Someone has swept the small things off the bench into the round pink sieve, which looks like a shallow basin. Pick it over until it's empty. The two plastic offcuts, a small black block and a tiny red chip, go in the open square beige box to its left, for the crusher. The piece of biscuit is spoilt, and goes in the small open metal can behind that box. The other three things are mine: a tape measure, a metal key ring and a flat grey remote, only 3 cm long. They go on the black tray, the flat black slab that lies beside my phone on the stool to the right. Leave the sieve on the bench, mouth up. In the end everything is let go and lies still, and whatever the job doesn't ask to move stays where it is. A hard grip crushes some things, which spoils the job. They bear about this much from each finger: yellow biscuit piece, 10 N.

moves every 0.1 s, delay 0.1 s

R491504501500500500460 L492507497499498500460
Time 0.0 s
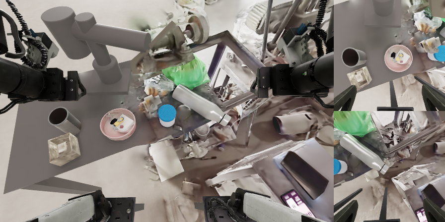C559 R570578311502588548600499498094 L433578308500587549600498504094

R482508502500499500460 L483514494497497500460
R470512503500499500465 L474522491495495500465
R465510504501500500485 L470524489496495500485
R467507504503502499492 L471523490496497500492
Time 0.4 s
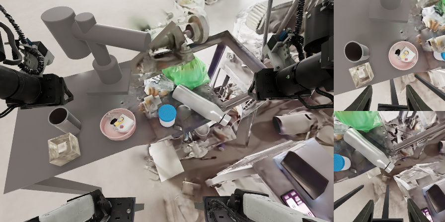C559 R562583312499590544600500503045 L426583306497590544599498511045

R468507505504503499500 L472523490497498500500
R469508505504504499500 L473522491498498500500
R468508506504504499500 L473525491497498499500
R468508507504504499500 L472526492497498499500
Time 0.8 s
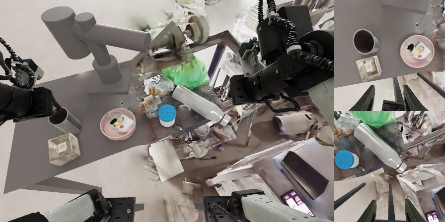C559 R549588312497590543600500508041 L415592301493593537598500520041

R468509508504505499500 L472527493497498499500
R468512509503505500500 L472529494496499498500
R467515510502505500500 L471530494496498498500
R466516511502504499500 L470530493496498498500
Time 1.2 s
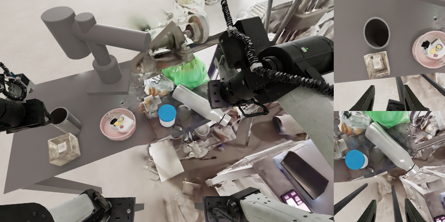C559 R536592312496590543600500510041 L405600297491595531596501527041

R466515511502504499500 L471530492496498498500
R465515511503504499500 L475527493497499498500
R465515511503504499500 L479523495497499498500
R465515510502503499500 L482520495497499499500
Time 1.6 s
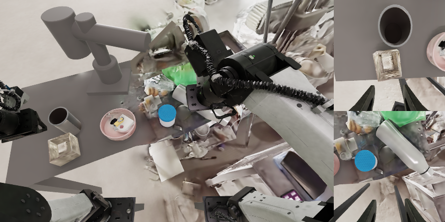C559 R523597314496590542599499512041 L396609294491596526595500532041

R464515509502503499500 L489514497
R463514509502503500500 L495509497
R463511509503503500500 L499506498
R462508509504503501500 L500505497
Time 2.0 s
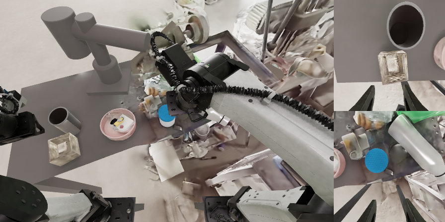C559 R511605314496592540599498514041 L392612294490596525594501534041

R460505509505502501500 L501505496
R459502509506502502500 L501505496
R459503509505502502500 L501505496
R458505509505502501500 L501504497
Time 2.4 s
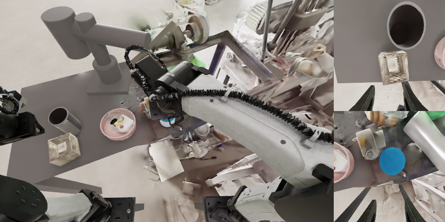C559 R498611313495592539599498516041 L392613293491596525594501533041

R459505509504502501500 L502502498
R459506510504502501500 L502501498
R459507511504502501500 L502500499
R460507511504502501500 L501500499
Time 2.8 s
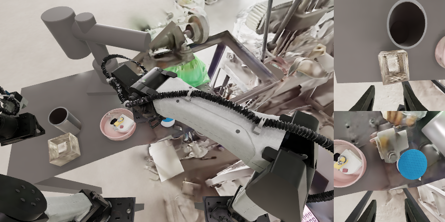C559 R485615314494592538599499517041 L392613293491597524595500533041

R459509512504501500500
R459510512503501500500
R461510513503501500500
R462511513503500500500
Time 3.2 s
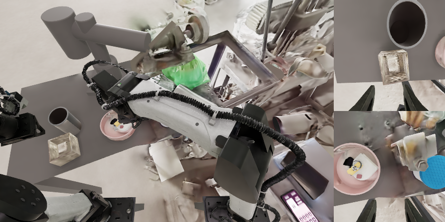C559 R471620316493592538598500519041 L392613293491597524595501533041

R462512513
R463512513502500499500
R468515510
R477517506501500497500
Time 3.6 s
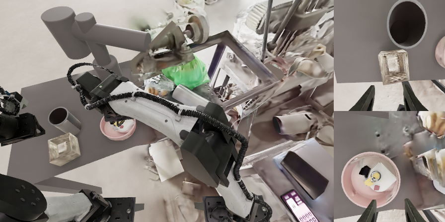C559 R457625320489591539598503520041 L392613293491597524595500533041

R484516503500500496500
R487513503500500496500
R490509502500501496500
R496510499500501496500
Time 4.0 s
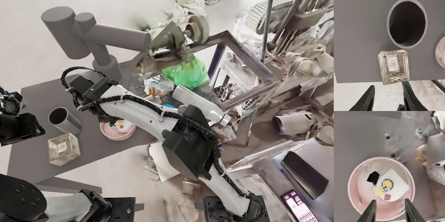C559 R450630322489591539598503521041 L392613293491597524595500533041

R501511497500501496500
R503512497500501496500
R503515498500501496500
R502517498501501496500
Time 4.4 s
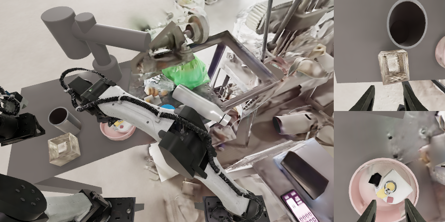C559 R449632322490592538598502521041 L392613293491597524595500533041

R501517499501501497500
R501515499501501497500
R500510499
R500508500
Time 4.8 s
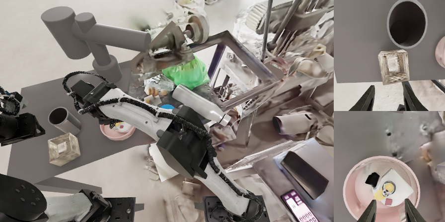C559 R450634322490592538598501521041 L392613293491597524595500533041

R501508499
R501508499501501498500
R502508498501501497500
R502507499501501497500
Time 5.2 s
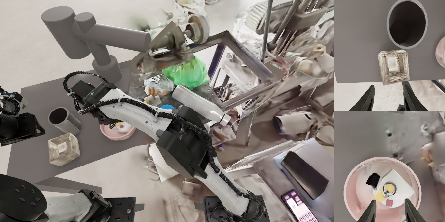C559 R450635322490592538598502521041 L392613293491597524595500533041

R501505499
R501504500
R502504500
R502503501
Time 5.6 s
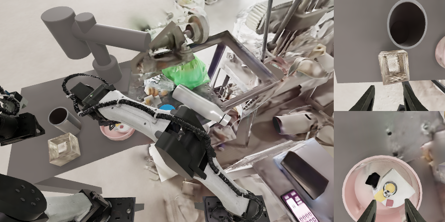C559 R449636322492592539598500521041 L392613293491597524595501533041

hold
hold
hold
R499502504500500501500
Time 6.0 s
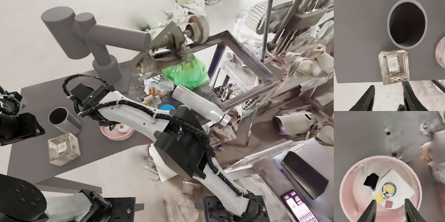C559 R450637322492592539598499521041 L392613293491597524595501533041

R498505506499500502500
R497506508499500503500
R495505510500500504500
R495505508500500505500
R496506507500500504500
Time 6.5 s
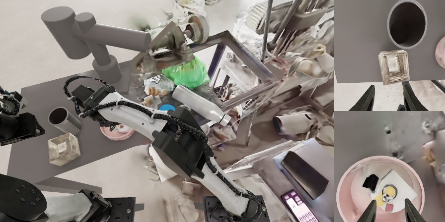C559 R449639322493592539598499521041 L392613293491597524595501533041

R498509506499500504500
R498507504499500503500
R498506504499499503500
R498503503499499503500
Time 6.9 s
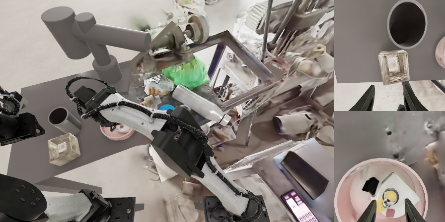C559 R449640323492591540598500520041 L392613293491597524595501533041

R499503503498499503500
R499501503
R499501503
R499501502
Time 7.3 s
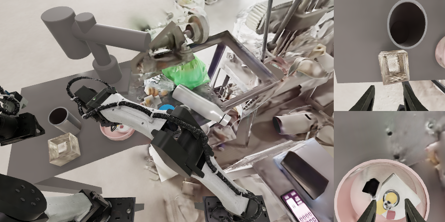C559 R449641324491591540598501520041 L392613293491597524595501533041

hold
R498500498
R498498498
R499498499
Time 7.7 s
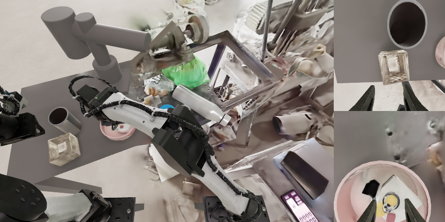C559 R449642324489592538598503520041 L392613293491597524595501533041

R500498499
R500498500
hold
R500498500
hold
R501501501
R502503503
R502503502
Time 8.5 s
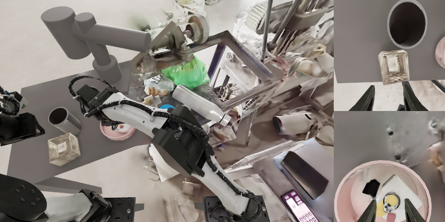C559 R449642324489592538598503521041 L392613293491597524595501533041

R501503503
R501503503
R501502503
R501501503
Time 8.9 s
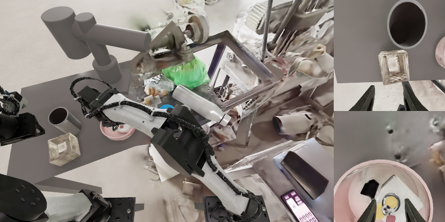C559 R449643324489592538598503521041 L392613293491597524595501533041

R501499503
R501498503
R501499502
R501499502
R501498502
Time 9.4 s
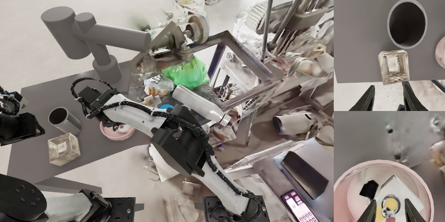C559 R449644324489592538598503521041 L392613293491597524595501533041

R500498502
R500497501
R499498500
R499498500
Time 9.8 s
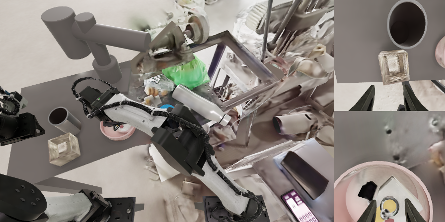C559 R449644325489592538598503521041 L392613293491597524595501533041

R499498500
R499498500
R499496500
R499495500
R499495500
R499495500
R499495500
R499495500
R499495500
R499495500
R500495500
R500497500
R501498499
R501498499
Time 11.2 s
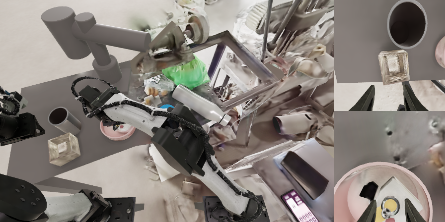C559 R449643325489592538598503521041 L392613293491597524595501533041

hold
hold
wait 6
R500499500501500500481
R500499500501501500480
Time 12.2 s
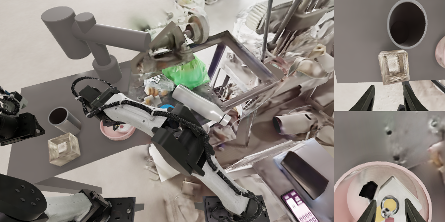C559 R449643325489592538598503521036 L392613293491597524595501533041

R500498500501501500490
hold
R501499501
hold
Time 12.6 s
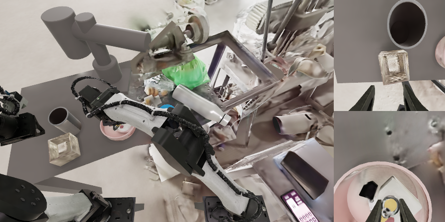C559 R449643325489592538598503521026 L392613293491597524595501533041

R501500501500501499506
hold
hold
R500500502
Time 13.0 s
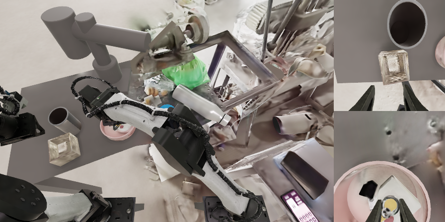C559 R449643325490592538598503521026 L392613293491597524595501533041

R499500502
R499501502
R500504501
R501507500
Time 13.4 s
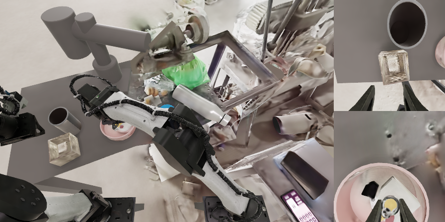C559 R449641325489591539598503520026 L392613293491597524595501533041

R501507499
R501507499
R501507500
R501507500
R501506500
R500501499 L513503504500501500489
R499496498 L526507508499501500489
R499487498 L537510510499501499494
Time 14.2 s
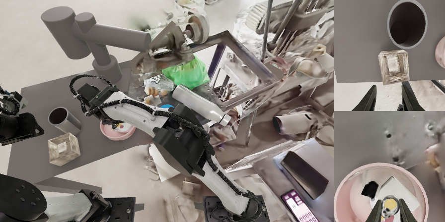C559 R449641325489592539598503520026 L393614293491597524595500533033

R499481497 L544511511499500500500
R511477494 L538506509
R523476490 L531505509501497503500
R531474487 L524504509502497503500
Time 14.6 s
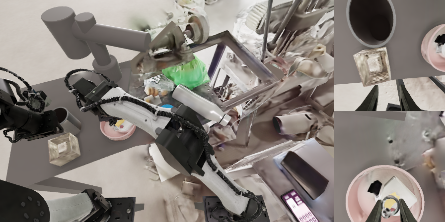C559 R449636325489591539598503520026 L406617297496598520596498529031

R537465483 L523505509502497503500
R539458484501499503500 L524506509502497503500
R538460485502499504500 L525505509502497503500
R536469486502499504500 L525505509502497502500
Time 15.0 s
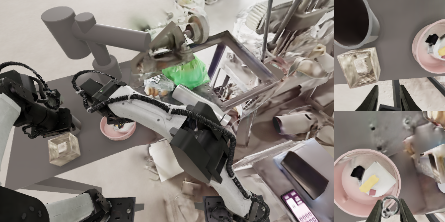C559 R461631320494593536598499518026 L415620300496598518596499529031

R534478483501499504500 L524506509502497502500
R534484481500499503500 L524506508502497502500
R534485481500498504500 L524507508502497502500
R534484481500498505500 L525508509502497502500
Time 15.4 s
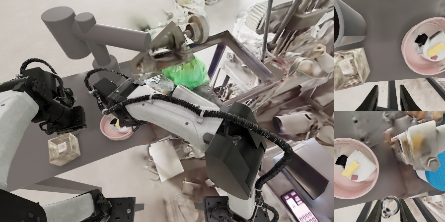C559 R474626314496593536599498517026 L423621303496598517596499528031

R534485481500498505500 L524508509502498502500
R534486482500498505500 L524509509502498502500
R535489482499498505500 L524511509501497502500
R535491483499498504500 L524513509500497502500
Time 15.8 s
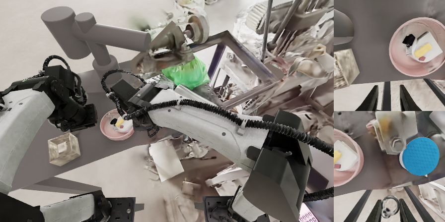C559 R487623309497594535599498515026 L431623306495598518596500528031

R536493484499498504500 L524515509500497502500
R537494484499498504500 L524516509500497502500
R537495484498497504500 L523515509500497502500
R537496486498497504500 L523515509
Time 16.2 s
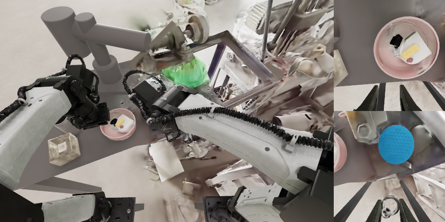C559 R501622305498594534599498513026 L440625309495598517596500528031

R538497487498497503500 L524515509500498501500
R539500486497496502500 L523514509
R540501485497496502500 L518515508
R541502484496495502500 L512517507501498502500
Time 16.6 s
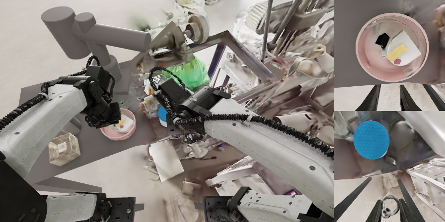C559 R514621304498594534599499510026 L448629311495599515596501527031

R539502483496495502500 L509519506501498502500
R539502483496495501500 L505522503
R539504482496494501500 L503522501
R538504482495494501500 L501520501
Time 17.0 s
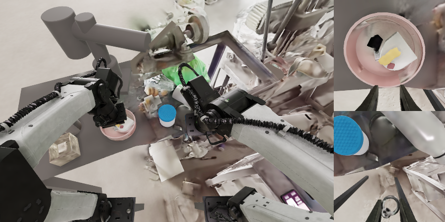C559 R529620303499595532600499508026 L450633312495599514596501529031

R538505481496494502500 L501515501
R537506481496493502500 L501511501
R535508481496493502500 L501508501
R533508482497492502500 L501507500
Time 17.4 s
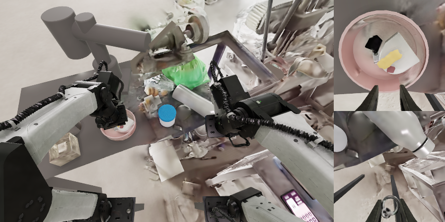C559 R544621301501596530600498505026 L450635313495599515596501529031

R532509483498491503500 L501508499
R531509483499491503500 L501506499
R530510484500491503500 L500504500
R529511485501491503500
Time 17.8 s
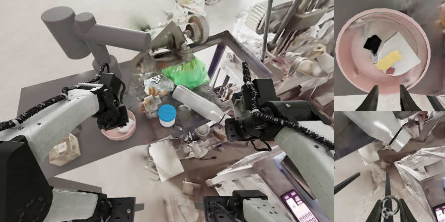C559 R559623298503596527600497502026 L451637313494599515596502529031

R527512487502491504500
R527512489504491504500
R527512492505490504500
R526511496507490503500
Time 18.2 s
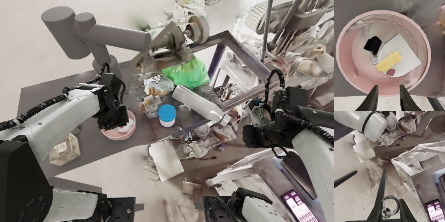C559 R573626293502597524600498500026 L450637313493598516596502529031

R527513499508490503500
R528516500509490503500
R527517501509490502500
R528516502511490502500
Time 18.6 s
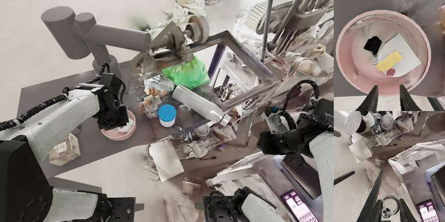C559 R585630289501597526600500499026 L450637313493599516596502529031

R529516503512490501500
R529517503512491501500
R529518504512492501500
R529518505513492500500
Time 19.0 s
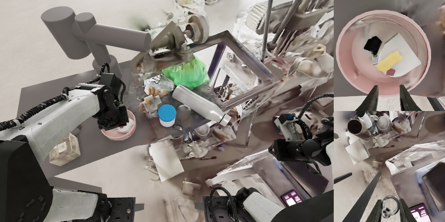C559 R598636287499596529600501499026 L450637313493599516596502529031

R529517505514493500500
R531515505515493499500
R533514506515493498500
R534512507515494498500
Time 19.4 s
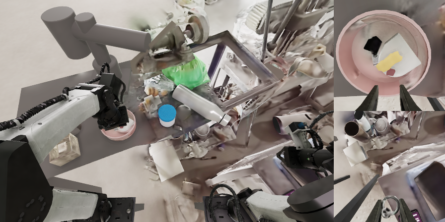C559 R608643284497594534600504498026 L450637313493599516596502529031

R538509508516494496500
R542506509516495495500
R541506508516495495500
R536507509515495496500
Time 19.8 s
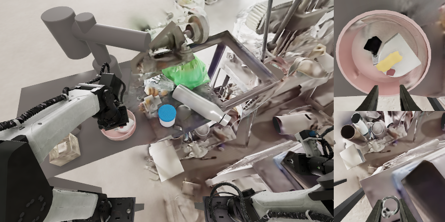C559 R620650282496592540600505498026 L450637313493599516596502529031

R529507509514495496500
R522506510513495496500
R518504510512495497500
R514500510511496497500
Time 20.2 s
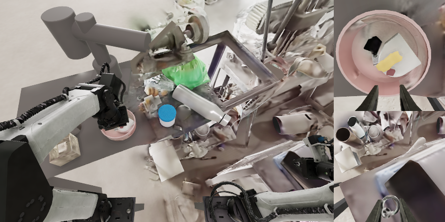C559 R629656281497589545600504499026 L450637313493599516596502529031

R510500511510496497500
R504501511509497498500
R502502511509497498500
R501503511509497499500
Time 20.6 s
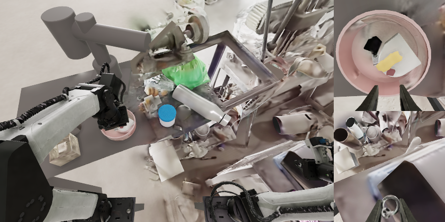C559 R632658281498589546600503500026 L450637313493599516596502529031

R500503510509497499500
R498505509508497500500
R497503509508497499500
R496500509508497500500
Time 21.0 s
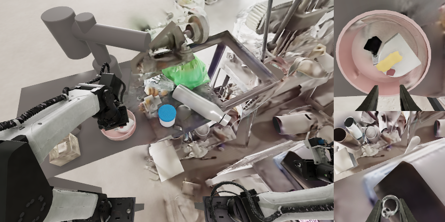C559 R633660281499588547600502500026 L450637313493599516596502529031

R495498509508497500500
R493498508508497501500
R493498508508498501500
R493498508508498501500
